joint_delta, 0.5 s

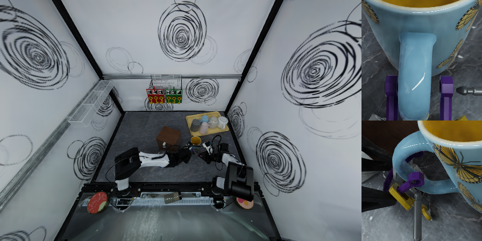R joints -16 74 23 -27 -62 -43, 214 -214 77, 34 82 -47, 67 -56 -49, 13. L joints -68 110 64 -1 -21 -21, 235 -123 72, 57 -47 -68, -63 -78 0, 40. Camera -121 -57 892, 64 -1 -77, -1 -100 1

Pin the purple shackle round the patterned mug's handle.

R506497497514502504487 L507501499501505509489
